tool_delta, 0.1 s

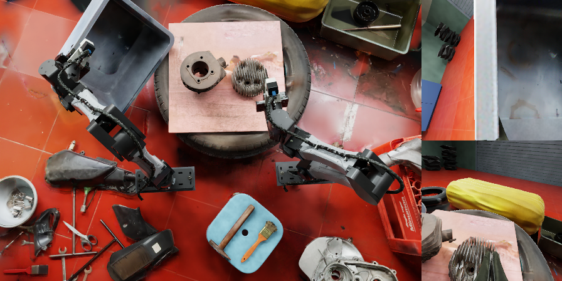R 182 1144 449, -14 11 98, 98 -10 15, 4. L -455 1152 567, -9 34 94, 67 71 -20, 5. Camera 1549, 0 98 22, 100 0 0

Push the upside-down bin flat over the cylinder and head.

R526506494498511511501 L582466486507521528495
